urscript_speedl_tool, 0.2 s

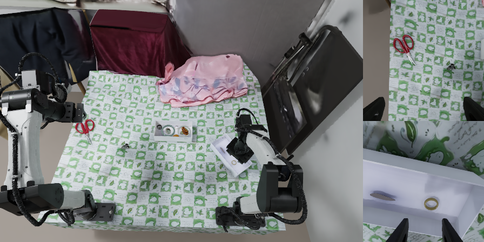R 267 865 381, 1 100 5, 71 3 -70, 40. L -391 635 438, 2 89 45, 100 -2 -1, 94. Camera 932, 2 83 55, 100 -3 0

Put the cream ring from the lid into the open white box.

speedl(in_tool([-0.007, 0.000, 0.025, -0.03, -0.01, -0.04]), a=5) # right
rq_move(146) # right
speedl(in_tool([0.000, 0.000, 0.000, 0.00, 0.00, 0.00]), a=5) # left
rq_move(0) # left
